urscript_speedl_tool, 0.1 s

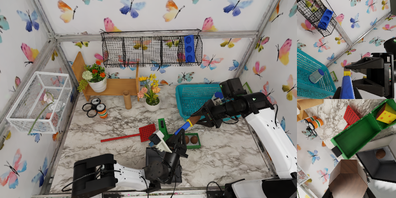R 195 589 393, -66 72 21, 52 64 -57, 34. L 124 596 332, 40 -29 87, 45 -76 -46, 14. Camera 886, -1 76 65, 100 1 0

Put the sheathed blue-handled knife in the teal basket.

speedl(in_tool([-0.026, 0.007, 0.003, -0.01, -0.10, 0.01]), a=5) # right
rq_move(173) # right
speedl(in_tool([-0.006, 0.008, 0.002, -0.04, -0.02, 0.00]), a=5) # left
rq_move(157) # left
